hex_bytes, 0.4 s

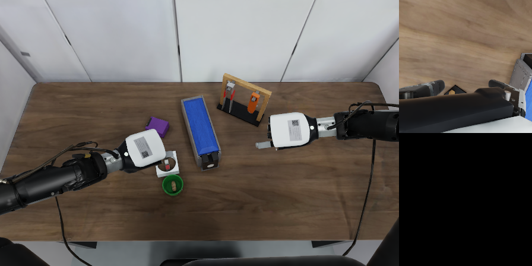R 217 686 340, -4 98 17, -97 0 -26, 66, tips -50 115 172, -46 198 168, -39 123 101, -55 122 97, -76 121 92. L -132 699 284, -6 98 16, 96 1 28, 67, tips 32 114 180, 30 198 176, 27 120 107, 46 120 106, 66 124 106. Camera 828, 0 88 47, 100 0 0

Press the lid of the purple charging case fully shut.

8008008008008008003D280080080080080080080080080080080080080080080075B7C3797801811819351800800800800800800800800800800800800800800800
